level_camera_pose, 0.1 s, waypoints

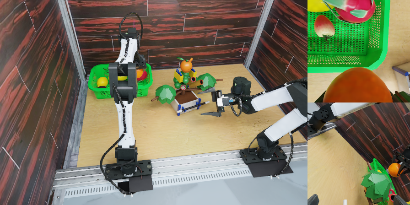R 221 651 684, -99 8 -14, -15 -73 66, 92. L -91 623 907, 6 92 39, 99 -11 13, 70. Camera 835, 0 68 73, 100 0 0
R555663421401508486485427566092 L477656477506592539599489513070

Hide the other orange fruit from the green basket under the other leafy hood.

R554664422402513487482438577092 L481650467510590542598484512055
